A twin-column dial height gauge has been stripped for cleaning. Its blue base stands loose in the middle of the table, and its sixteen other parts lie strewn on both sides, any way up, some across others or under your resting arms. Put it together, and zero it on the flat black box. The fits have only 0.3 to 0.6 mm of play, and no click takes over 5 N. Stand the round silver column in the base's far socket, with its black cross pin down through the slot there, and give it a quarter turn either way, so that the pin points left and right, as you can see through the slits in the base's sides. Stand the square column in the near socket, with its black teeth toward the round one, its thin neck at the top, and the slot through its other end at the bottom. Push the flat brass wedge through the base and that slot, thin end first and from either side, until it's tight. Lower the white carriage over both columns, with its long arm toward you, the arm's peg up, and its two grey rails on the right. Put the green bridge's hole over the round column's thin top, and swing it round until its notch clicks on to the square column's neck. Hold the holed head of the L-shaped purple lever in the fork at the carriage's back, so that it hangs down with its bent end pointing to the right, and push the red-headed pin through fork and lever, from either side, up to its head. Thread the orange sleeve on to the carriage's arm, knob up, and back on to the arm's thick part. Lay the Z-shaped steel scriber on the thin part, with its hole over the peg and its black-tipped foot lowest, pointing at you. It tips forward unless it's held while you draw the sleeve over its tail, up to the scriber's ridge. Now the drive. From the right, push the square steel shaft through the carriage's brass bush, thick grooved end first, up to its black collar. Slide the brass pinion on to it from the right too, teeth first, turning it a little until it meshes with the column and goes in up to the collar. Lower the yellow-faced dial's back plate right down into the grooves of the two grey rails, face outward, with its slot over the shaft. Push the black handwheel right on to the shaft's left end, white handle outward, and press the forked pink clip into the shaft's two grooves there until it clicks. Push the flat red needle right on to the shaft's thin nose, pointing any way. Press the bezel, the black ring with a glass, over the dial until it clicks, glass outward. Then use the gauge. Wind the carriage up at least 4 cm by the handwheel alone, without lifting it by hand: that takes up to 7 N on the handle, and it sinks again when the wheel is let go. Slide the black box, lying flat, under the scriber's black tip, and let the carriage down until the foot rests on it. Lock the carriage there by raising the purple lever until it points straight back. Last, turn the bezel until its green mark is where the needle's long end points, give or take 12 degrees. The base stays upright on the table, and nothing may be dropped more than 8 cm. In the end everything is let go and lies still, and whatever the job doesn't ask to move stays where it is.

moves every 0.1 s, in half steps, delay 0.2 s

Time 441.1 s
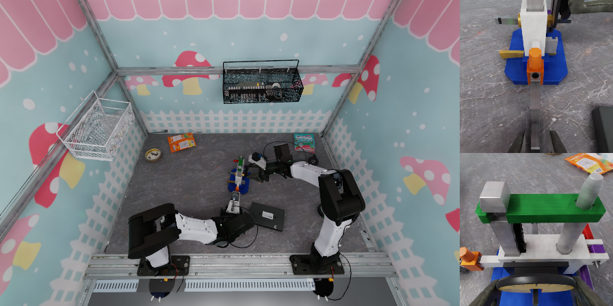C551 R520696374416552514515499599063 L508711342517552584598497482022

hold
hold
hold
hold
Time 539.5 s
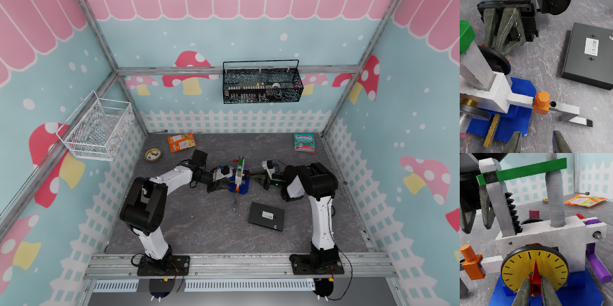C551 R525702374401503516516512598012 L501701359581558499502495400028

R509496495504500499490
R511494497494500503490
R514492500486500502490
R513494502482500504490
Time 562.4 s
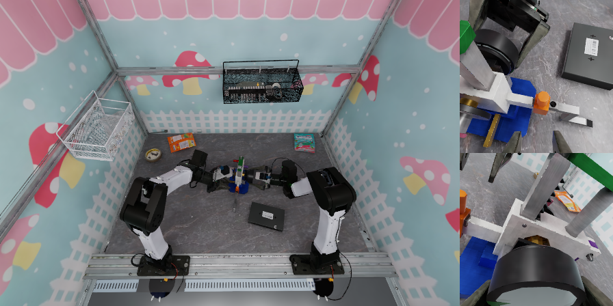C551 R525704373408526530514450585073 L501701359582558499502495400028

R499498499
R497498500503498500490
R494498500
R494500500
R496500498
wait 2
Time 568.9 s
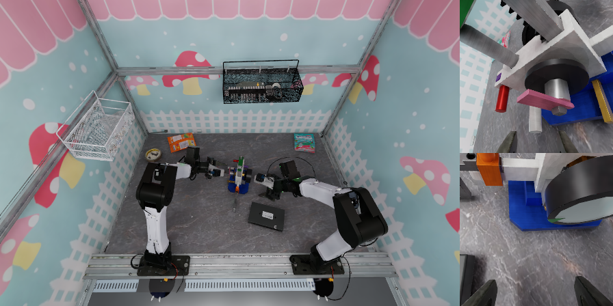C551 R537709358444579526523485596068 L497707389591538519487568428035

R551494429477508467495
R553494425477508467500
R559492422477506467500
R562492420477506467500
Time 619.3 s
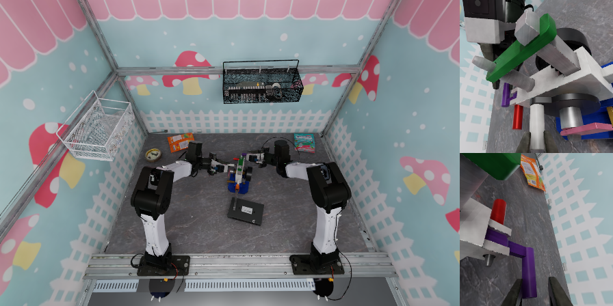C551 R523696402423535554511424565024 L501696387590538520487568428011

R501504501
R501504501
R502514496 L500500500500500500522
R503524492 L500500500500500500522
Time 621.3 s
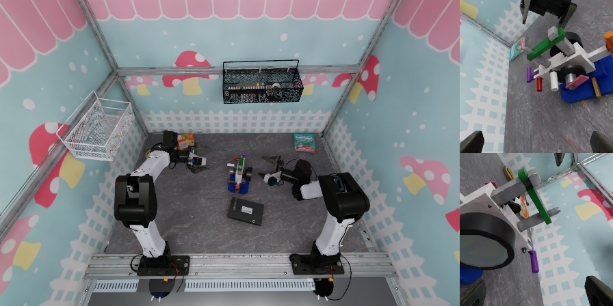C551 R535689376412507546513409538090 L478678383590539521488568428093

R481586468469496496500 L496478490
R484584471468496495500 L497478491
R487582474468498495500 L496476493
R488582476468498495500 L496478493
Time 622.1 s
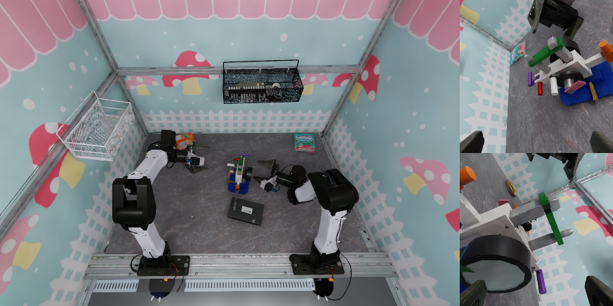C551 R529693373409502541513407534090 L478675381590538520487569428093

R500578483461502490500
R500580483461502490500
R500580483461502490500
R500574486462502492500
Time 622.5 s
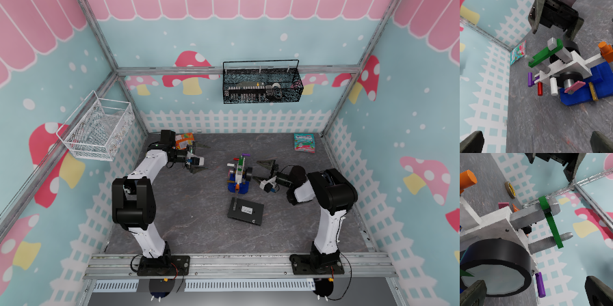C551 R529693372409501541513407533090 L478675381590538520487568428093

R502560493468502492500
R503544497475502494500
R501534499479502495500
R501528499483502497500
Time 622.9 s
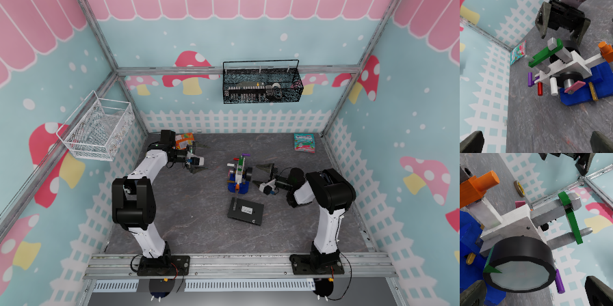C551 R529698370409507541512410542090 L478675381590538520487568428093

R500520497486500497500
R500514497492500497500
R500506497
hold
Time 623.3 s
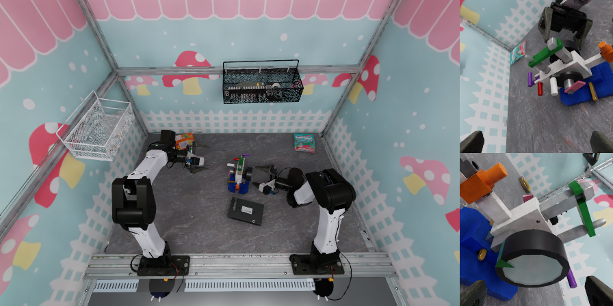C551 R529702370410512541510413548090 L478675381590538520487568428093

R499494499
R500492500
R500492500
R500492500
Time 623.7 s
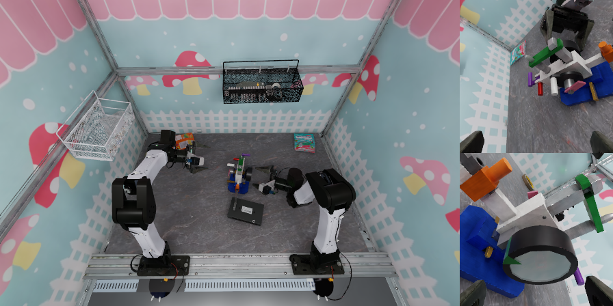C551 R529703370410513541510414550090 L478675381590538520487569429093

R500492500
R500492500
R500492500
R500492500
R494492503
R489492505504500502500
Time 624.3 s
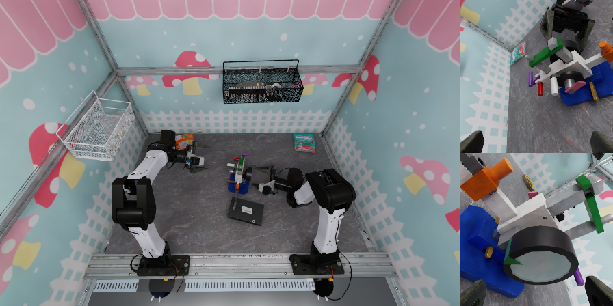C551 R529703370410513541510414549090 L478675381590538520487569429093

R487492507
R484492512507500502500
R484494515507500502500
R484494518507502502500
R490500515
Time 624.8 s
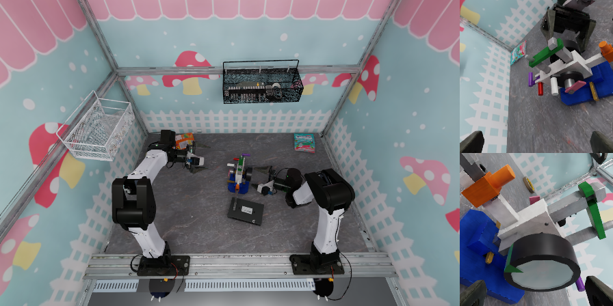C551 R527702370409512540510413548090 L478675381590538520487569429093

R495506513
R498508513
R500508511
R500510511
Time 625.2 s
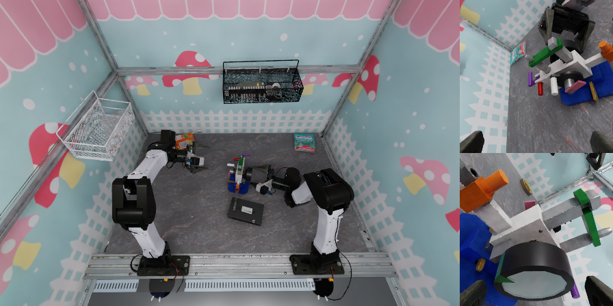C551 R526701370409511540510412546090 L478675381590538520487569428093

R500508508
R500504506
hold
hold
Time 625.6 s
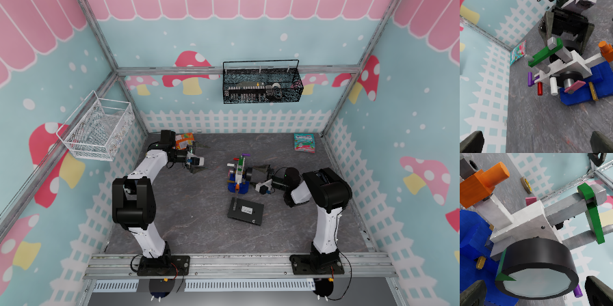C551 R526702371410511541510412546090 L478675381590538520487568428093

hold
R494500503
R489502505500500500500
R486502505
R484502504501498499500
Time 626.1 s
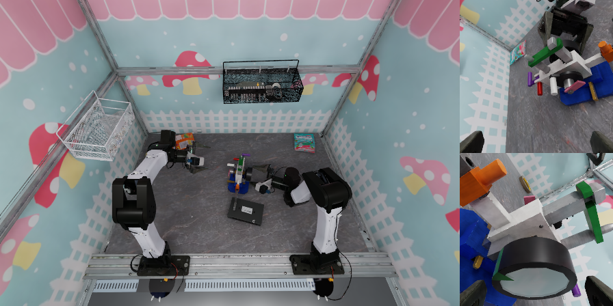C551 R525701372409510541510411545090 L478675381590538520487568428093

R484502504
R486502505
R491506503
R497508500
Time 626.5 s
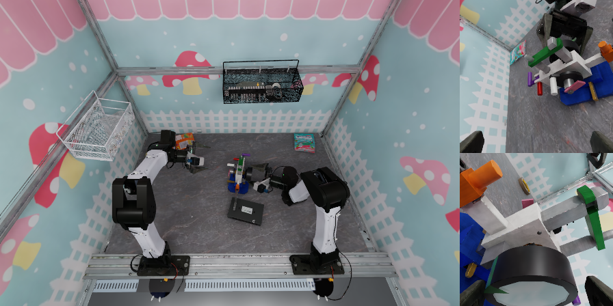C551 R523701373409510540510411544090 L478675381590538520487568428093

R500508500
R500508500
R499508499
R499508499
R499508499
R499506499
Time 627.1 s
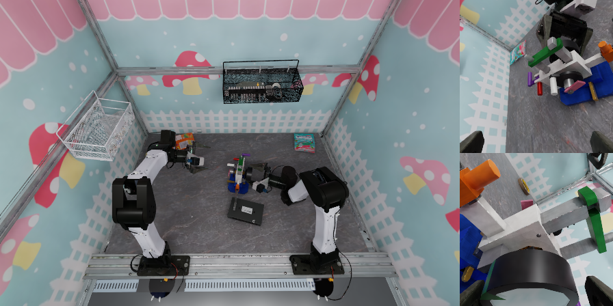C551 R522701373409510541510411544090 L478675381590538520487568428093

R499502499
R500500500
hold
R500498500501500501470
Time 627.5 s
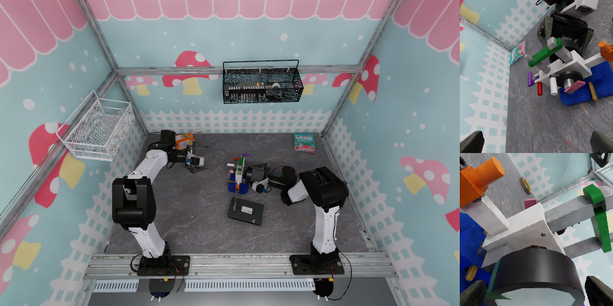C551 R522702373409511540509411545090 L478675381590538520487568428093

R500498500501500501470
R500498500501500501482
R500496500501500501488
R500496500501500501488
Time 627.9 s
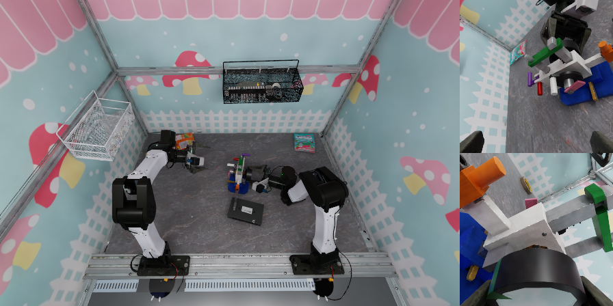C551 R522702373409511540509411545073 L478675381590538520487568428093

R500498500501500501488
R500498500513500499490
R499496501523500498490
R500496500534500495490
R500496500538500494490
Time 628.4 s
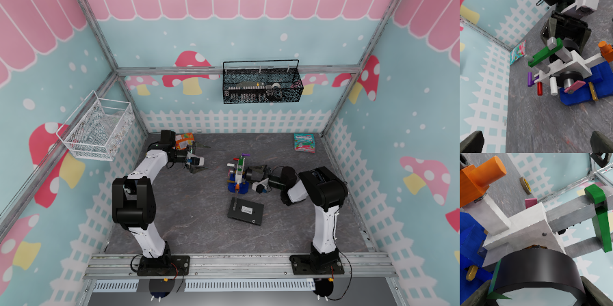C551 R522702373409510541509410542073 L478675381590538520487568428093

R500496500541502494490
R500494500543502493490
R500494500533502494490
R500494500521502496490
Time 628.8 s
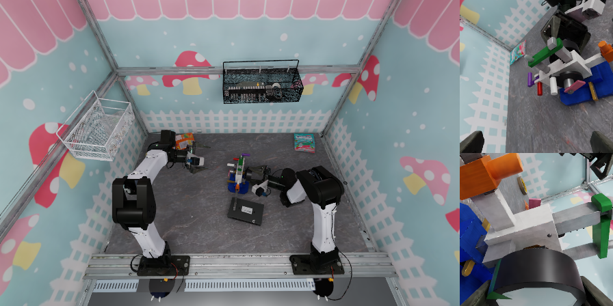C551 R522703373409505541507404526073 L478675381590538520487568428093

R500496500511502497490
R500496500507502499490
R500496500507502499490
R500496500
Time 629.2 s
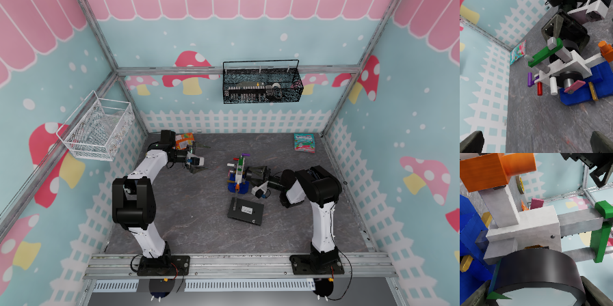C551 R522703373409503542505402519073 L478675381590538520487568428093

hold
hold
hold
hold
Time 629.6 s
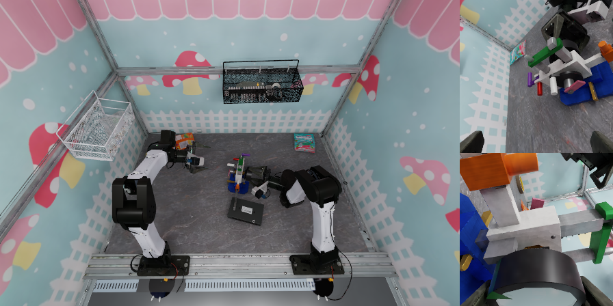C551 R522703374409503542505402517073 L478675381590538520487568428093

hold
hold
R500498500500500500521
R500498500500500500521
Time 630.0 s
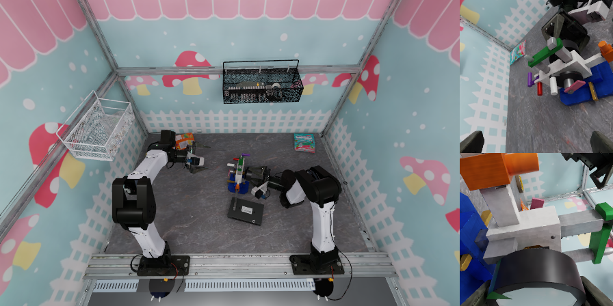C551 R522703374410503542505402517073 L478675381590538520487568428093

R514500500500500500516
R528504501
R537508501
R533510499
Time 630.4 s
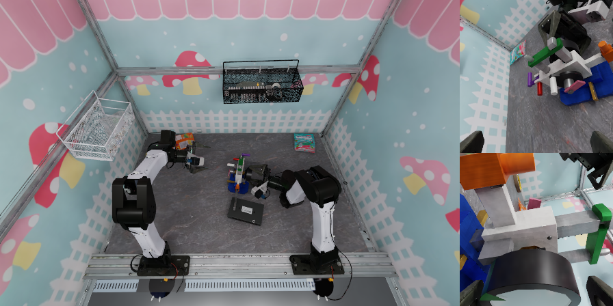C551 R522702374410501543506401514092 L478675381590538520487568428093

R528510495494498500500
R523510492493496498500
R523512492493496498500
R526510495493496498500
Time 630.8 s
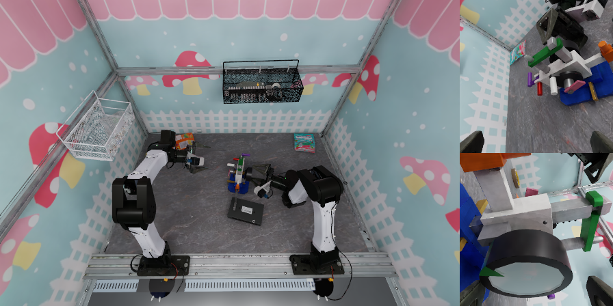C551 R526702374410501544506401514092 L478675381590538520487568428093

R526510495493496498500
R524510494493496498500
R517508492494496500500
R512508492494494500500
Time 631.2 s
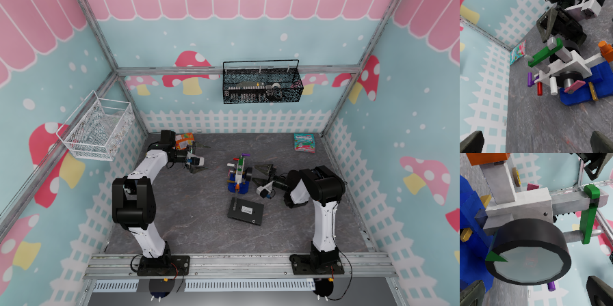C551 R529703375411501545506401514092 L478675381590538520487568428093

R509508492496494498500
R509510495493496498500
R509510495493498498500
R507510496493498498500
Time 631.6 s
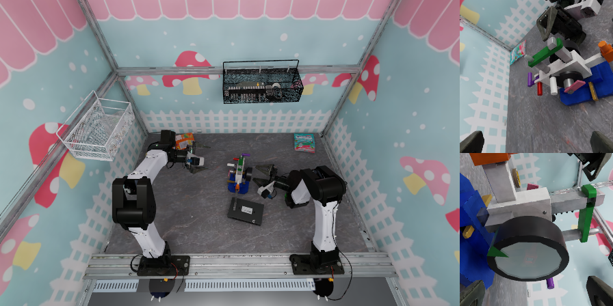C551 R530703374410501544506401514092 L478675381590538520487568428093

R507510496493498498500
R503508497494498500500
R501506499
hold
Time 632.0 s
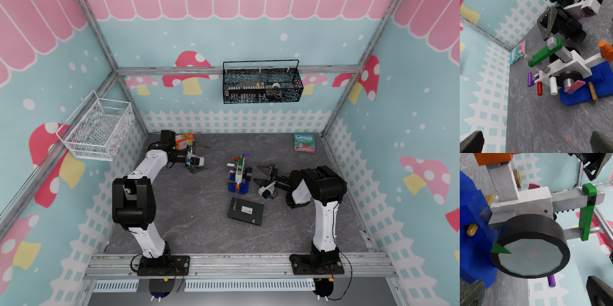C551 R531703374410502543505401515092 L478675381590538520487568428093

hold
hold
hold
hold
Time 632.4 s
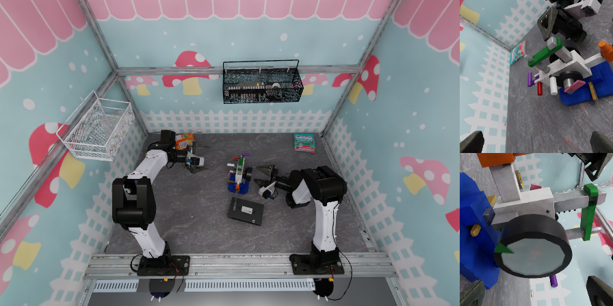C551 R531704374410502543505401516092 L478675381590538520487568428093

R512488492490500501500
R522478485484500504500
R515476483479498504500
R499472487480496505500
R483484491479496506500
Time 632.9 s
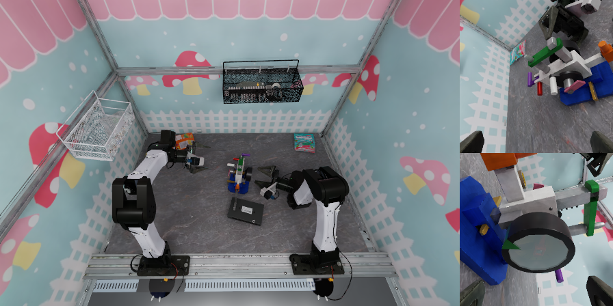C551 R534703372410505543506403524092 L478675381590538520487568428093

R480496491476496506500
R482498492480498505500
R478496494483498505500
R478494494484498504500
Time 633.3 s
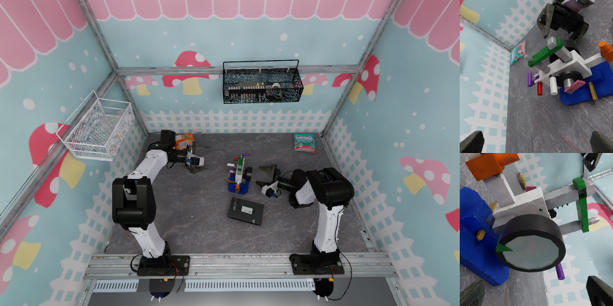C551 R533703371409508542508407535092 L478675381590538520487568428093

R477492497486500502500
R483490500491500503500
R489484503
R491482503
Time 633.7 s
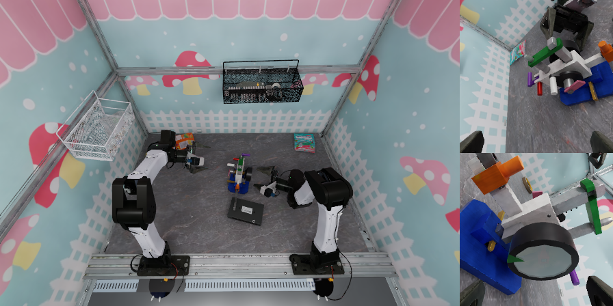C551 R531704370409510540508410543092 L478675381590538520487568428093

R491480503
R491480503
R491480503
R491480503
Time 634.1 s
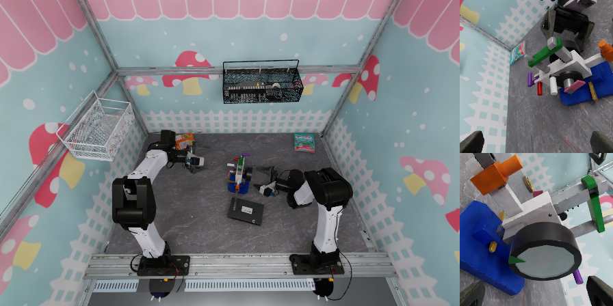C551 R530704370409511540509411545092 L478675381590538520487568428093

R494484503
R498492504
R498496504
hold
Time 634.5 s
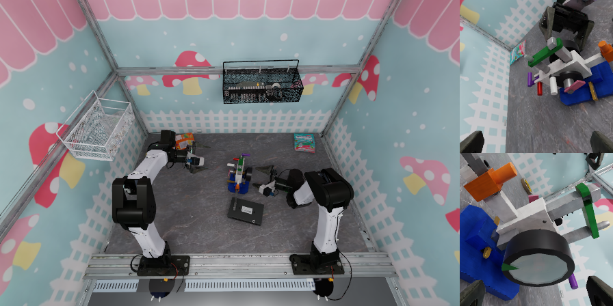C551 R529702370409510540509410543092 L478675381590538520487568428093

hold
hold
hold
hold
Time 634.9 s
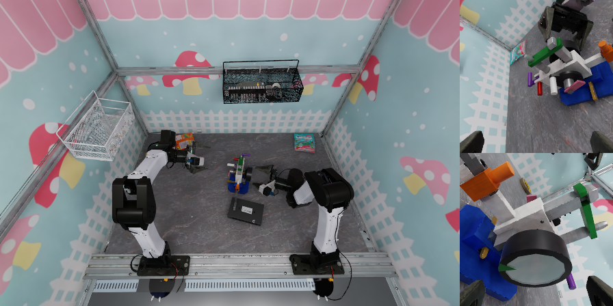C551 R529702370409509540510410543092 L478675381590538520487568428093

R496502501
R490502504
R489502505
R486506505
R487510507
R487512507
R494514505
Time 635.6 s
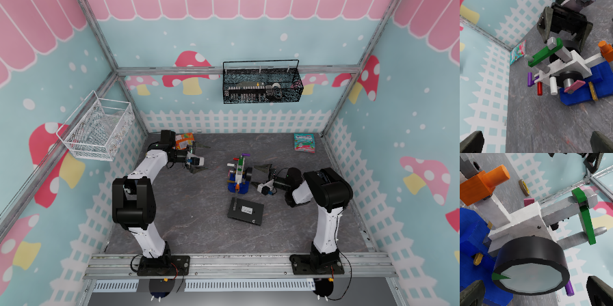C551 R527700371409508540510409541092 L478675381590538520487568428093

R500518503
R501520501496502498500
R501520501
R503518500
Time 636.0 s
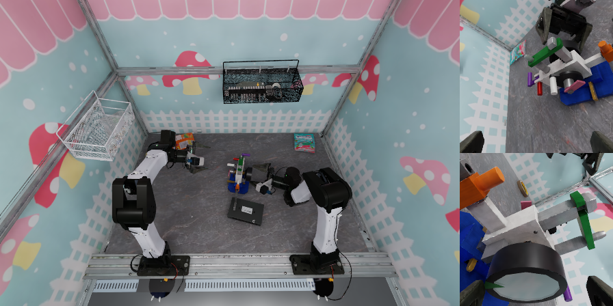C551 R526700371409508540510409541092 L478675381590538520487568428093

R501518499
R501512499
R501508499
hold
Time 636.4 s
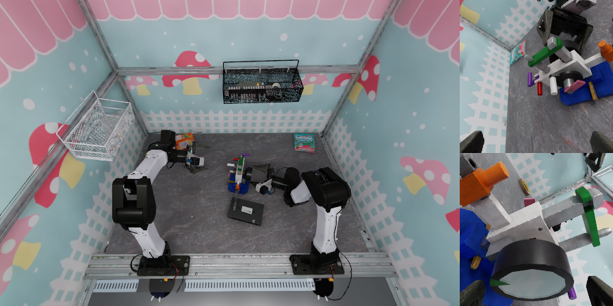C551 R526702371409509540510410542092 L478675381590538520487568428093

hold
R496498501
R490500504
R487498504
R483498508
